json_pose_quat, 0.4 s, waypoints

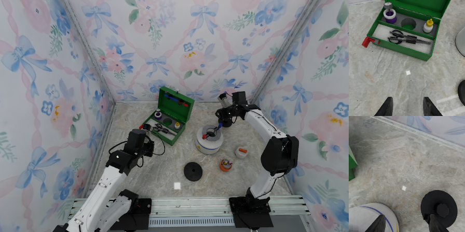R 488 -212 185, 56 28 -78, 43 -90 -1, 54. L 257 215 224, 66 -21 -72, -27 -96 3, 39. Camera -94 95 902, 61 -2 -79, -1 -100 1
{"right": {"position": [0.488, -0.212, 0.185], "rotation": [0.080, -0.920, -0.206, -0.323], "gripper": 0.054}, "left": {"position": [0.257, 0.215, 0.224], "rotation": [0.065, 0.919, -0.122, 0.369], "gripper": 0.039}}

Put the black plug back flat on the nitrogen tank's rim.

{"right": {"position": [0.486, -0.299, 0.135], "rotation": [0.037, -0.943, -0.120, -0.308]}}
